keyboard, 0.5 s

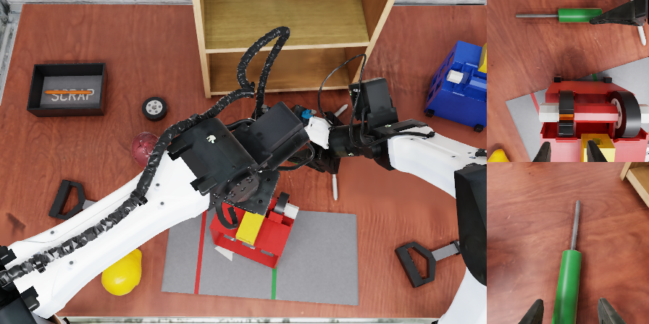R 102 807 358, -74 64 19, 24 0 97, 45. L 3 671 228, 9 97 24, 93 0 -36, 30. Camera 855, 0 93 37, 100 0 0

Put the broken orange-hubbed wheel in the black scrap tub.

L> d3 f18 w3 e1 x1
